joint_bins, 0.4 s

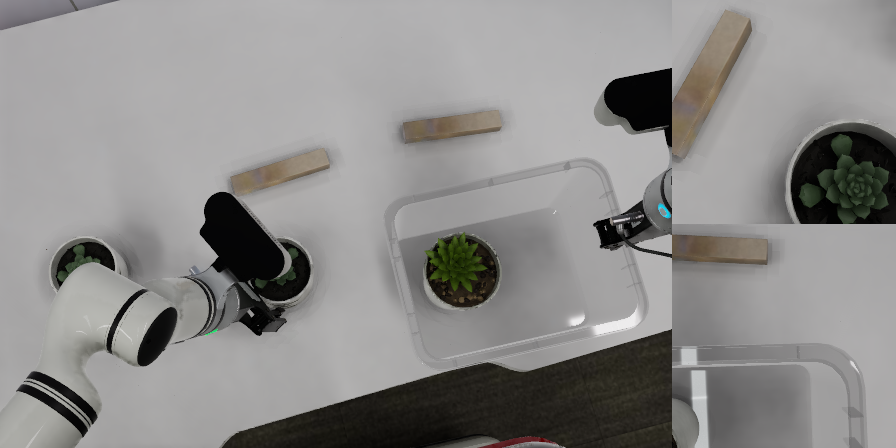R joints 17 89 -102 -95 48 95 27, 266 -311 139, 0 0 -100, -2 -100 0, 12. L joints -36 -112 127 64 -43 -55 22, 316 80 29, 15 -27 -95, -88 -48 0, 57. Camera 152 25 986, 23 -6 -97, -23 -97 0

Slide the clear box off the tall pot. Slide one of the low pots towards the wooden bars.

125 125 130 128 130 127 124 89 125 136 139 135 122 130 119 224
